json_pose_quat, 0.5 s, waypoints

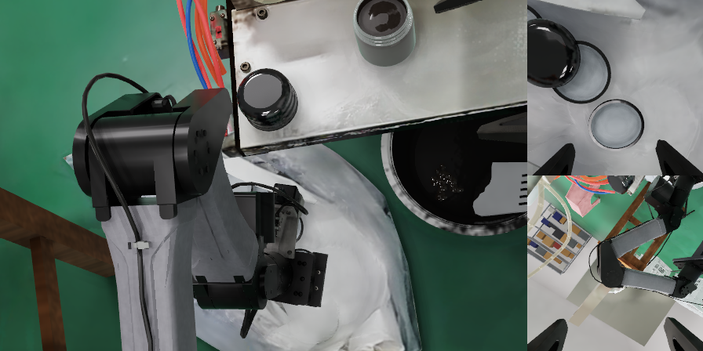R 224 -91 554, 24 89 -39, -80 -5 -60, 89. L 248 149 51, 20 -13 -97, -44 -90 3, 75. Camera 18 -5 1013, 36 15 -92, -24 -94 -25
{"right": {"position": [0.224, -0.091, 0.554], "rotation": [0.527, -0.705, 0.445, 0.163], "gripper": 0.089}, "left": {"position": [0.248, 0.149, 0.051], "rotation": [0.040, 0.967, -0.225, 0.112], "gripper": 0.075}}

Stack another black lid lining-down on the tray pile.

{"left": {"position": [0.254, 0.144, 0.022], "rotation": [0.040, 0.967, -0.225, 0.116], "gripper": 0.076}}
